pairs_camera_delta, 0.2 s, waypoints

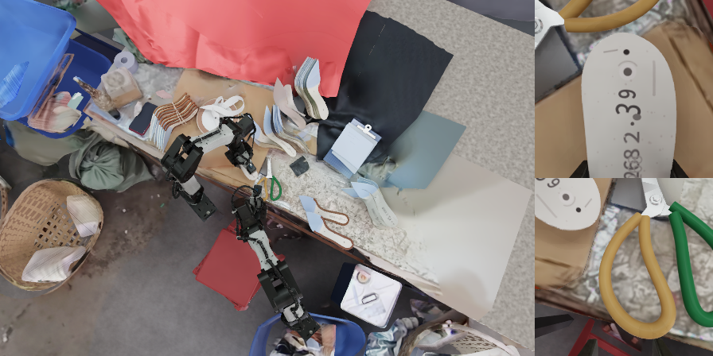R -42 93 1320, 14 -45 88, 98 18 -6, 34. L -100 -63 1354, 20 51 84, -81 56 -15, 45. Camera 1344, 0 -23 -97

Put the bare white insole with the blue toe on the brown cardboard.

R: position x=-3 y=-16 z=-9 rotation rx=+2.7 ry=+1.8 rz=+3.4 grip=-1 | L: position x=-13 y=-9 z=-2 rotation rx=+2.3 ry=-0.7 rz=+1.8 grip=-45
